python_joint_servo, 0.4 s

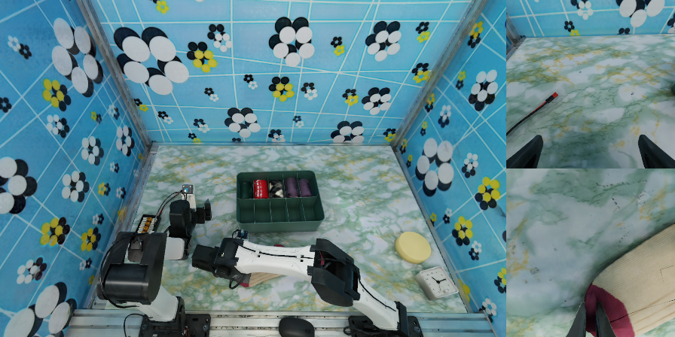R joints 75 135 112 -66 15 87, 159 129 25, 25 -4 -97, -22 -98 -1, 9. L joints -2 90 22 43 -3 1, 388 296 68, 90 1 -43, 0 -100 -3, 90. Camera -114 71 879, 63 1 -77, 1 -100 -1
right.servo_j([1.315, 2.355, 1.958, -1.153, 0.258, 1.525])
right.gripper.move(0.009)
left.servo_j([-0.031, 1.572, 0.392, 0.751, -0.047, 0.014])
left.gripper.move(0.090)

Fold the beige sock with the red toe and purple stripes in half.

right.servo_j([1.317, 2.295, 1.984, -1.160, 0.263, 1.521])
right.gripper.move(0.000)
